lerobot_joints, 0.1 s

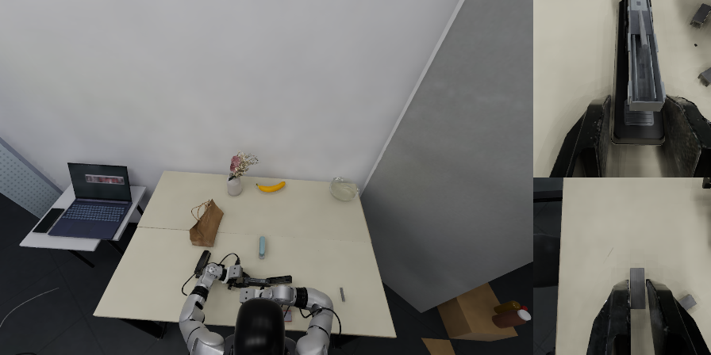R joints -64 -30 58 -28 63 71 3, 183 56 48, 1 58 -82, 100 1 2, 8. L joints -41 39 -32 36 -20 -11 -74, 282 73 10, -1 -86 -51, -100 0 1, 32. Camera -59 -4 1057, 68 2 -74, 5 -100 2
{"right_j1.pos": -63.8, "right_j2.pos": -29.8, "right_j3.pos": 57.6, "right_j4.pos": -27.8, "right_j5.pos": 63.1, "right_j6.pos": 71.0, "right_j7.pos": 3.2, "right_grip.pos": 10, "left_j1.pos": -41.0, "left_j2.pos": 39.4, "left_j3.pos": -32.4, "left_j4.pos": 35.7, "left_j5.pos": -19.6, "left_j6.pos": -11.4, "left_j7.pos": -74.1, "left_grip.pos": 39}

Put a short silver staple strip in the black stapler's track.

{"right_j1.pos": -74.2, "right_j2.pos": -27.4, "right_j3.pos": 58.0, "right_j4.pos": -16.0, "right_j5.pos": 62.5, "right_j6.pos": 72.6, "right_j7.pos": 11.6, "right_grip.pos": 0, "left_j1.pos": -41.0, "left_j2.pos": 39.4, "left_j3.pos": -32.4, "left_j4.pos": 35.7, "left_j5.pos": -19.6, "left_j6.pos": -11.4, "left_j7.pos": -74.1, "left_grip.pos": 0}
